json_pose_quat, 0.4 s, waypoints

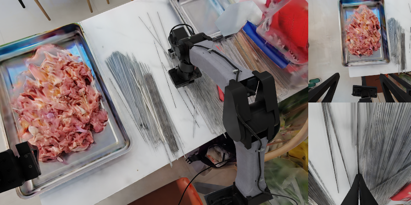R 433 -201 13, -1 -1 -100, 8 -100 1, 2. L 276 278 306, 46 1 -89, 2 -100 0, 92. Camera 154 12 751, 31 -11 -94, -32 -95 1
{"right": {"position": [0.433, -0.201, 0.013], "rotation": [0.006, 0.999, 0.041, -0.006], "gripper": 0.002}, "left": {"position": [0.276, 0.278, 0.306], "rotation": [0.005, -0.972, -0.010, -0.236], "gripper": 0.092}}

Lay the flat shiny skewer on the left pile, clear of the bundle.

{"right": {"position": [0.443, -0.189, 0.013], "rotation": [0.000, 0.999, 0.036, -0.012], "gripper": 0.000}}
